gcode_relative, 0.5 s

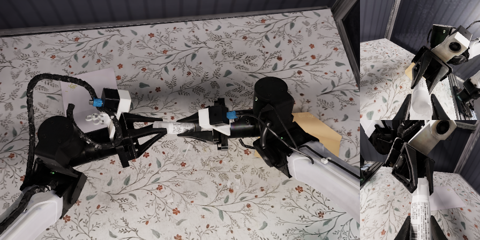R 326 -24 201, 6 99 -14, 99 -4 15, 25. L 326 28 222, 22 -97 -6, -87 -22 43, 25. Camera 143 6 765, 34 -4 -94, -10 -100 1

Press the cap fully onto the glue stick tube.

T1 G91 G1 X-12.2 Y14.9 Z22.2 A2.0 B-4.6 C3.9 S12.4
T2 G91 G1 X-16.0 Y-18.4 Z-28.0 A1.8 B5.4 C-3.4 S11.7
